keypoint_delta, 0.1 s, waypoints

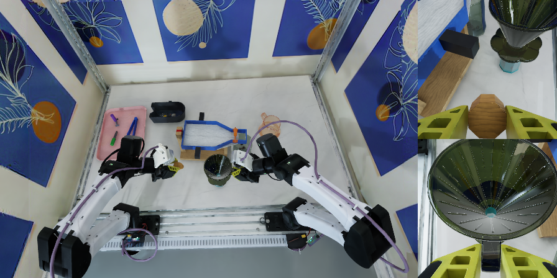R 56 798 336, -76 64 12, 16 0 99, 13. L -164 779 358, 81 54 23, 27 0 -96, 28. Camera 935, -4 86 52, 100 5 0

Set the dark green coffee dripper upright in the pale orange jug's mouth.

R500497499502500513499500491 L500499501497502510503502488
